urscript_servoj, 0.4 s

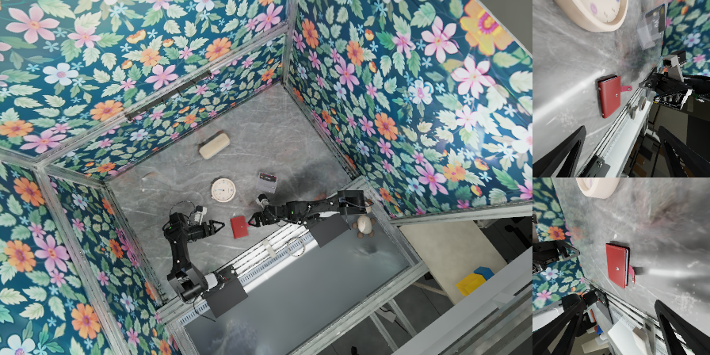R joints 62 67 26 -1 -8 83, 132 -16 84, 22 71 -67, -21 -64 -74, 95. L joints -3 95 56 -68 53 22, 212 157 110, -23 -78 -59, -19 -56 81, 94. Camera 51 -19 1388, 18 -12 -98, -54 -84 0
servoj([1.0791, 1.1630, 0.4521, -0.0197, -0.1413, 1.4400]) # right
rq_move(1) # right
servoj([-0.0596, 1.6541, 0.9857, -1.1841, 0.9190, 0.3795]) # left
rq_move(2) # left

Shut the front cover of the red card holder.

servoj([1.0779, 1.1379, 0.4676, 0.0149, -0.1482, 1.4358]) # right
rq_move(0) # right
servoj([-0.0579, 1.6534, 0.9966, -1.2214, 0.9176, 0.3917]) # left
rq_move(1) # left
